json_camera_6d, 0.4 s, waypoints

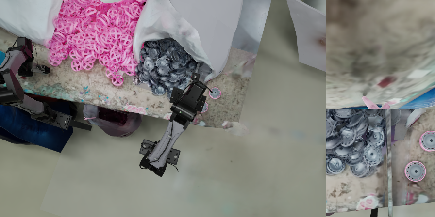R 109 -55 1069, 13 -29 95, 95 29 -4, 92. L -748 -194 1340, -51 27 82, 8 96 -26, 15. Camera 1351, 1 -16 -99
{"right": {"position": [0.109, -0.055, 1.069], "rotation": [0.266, -0.911, -0.315, 0.955, 0.294, -0.044], "gripper": 0.092}, "left": {"position": [-0.748, -0.194, 1.340], "rotation": [0.857, 0.068, 0.511, 0.082, 0.961, -0.265], "gripper": 0.015}}

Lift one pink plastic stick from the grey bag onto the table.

{"right": {"position": [0.109, -0.055, 1.069], "rotation": [0.266, -0.911, -0.315, 0.955, 0.294, -0.044], "gripper": 0.092}, "left": {"position": [-0.763, -0.201, 1.347], "rotation": [0.818, 0.088, 0.568, 0.054, 0.972, -0.228], "gripper": 0.035}}
